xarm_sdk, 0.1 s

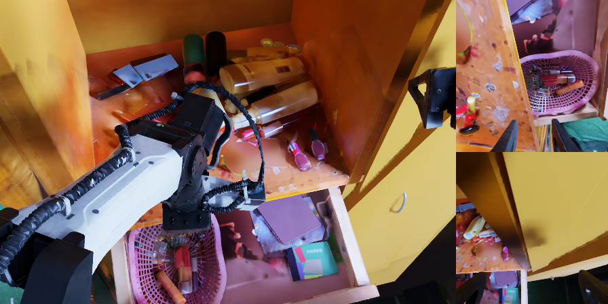R 273 -271 302, 83 2 -56, 1 -100 -3, 94. L 278 72 68, 20 -7 -98, -97 12 -21, 36. Camera -59 75 705, 56 -10 -82, -18 -98 0
right.set_servo_cartesian([273.4, -271.5, 302.2, -177.2, -55.9, -1.9])
right.set_gripper_position(850)
left.set_servo_cartesian([277.6, 71.7, 68.2, -168.0, -2.5, -97.6])
left.set_gripper_position(329)

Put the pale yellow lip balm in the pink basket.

right.set_servo_cartesian([273.4, -271.5, 302.5, -177.3, -55.9, -1.9])
left.set_servo_cartesian([320.8, 88.0, 110.3, -173.0, -0.5, -109.0])
left.set_gripper_position(267)
